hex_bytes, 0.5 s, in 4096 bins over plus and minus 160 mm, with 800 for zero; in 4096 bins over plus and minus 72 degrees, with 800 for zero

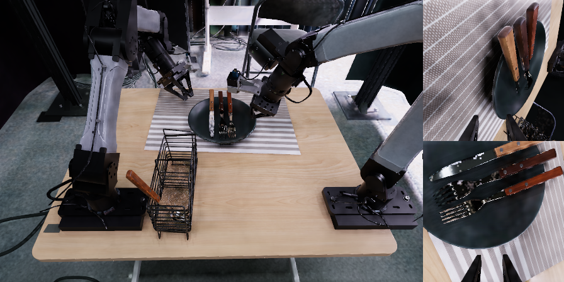R 128 477 549, -26 92 28, 36 -18 92, 26. L -76 503 658, 58 71 -40, 58 -71 -40, 33. Camera 562, 0 74 67, 100 -1 0

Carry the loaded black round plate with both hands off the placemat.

67765C81472D90A331A93800800800800800800A73
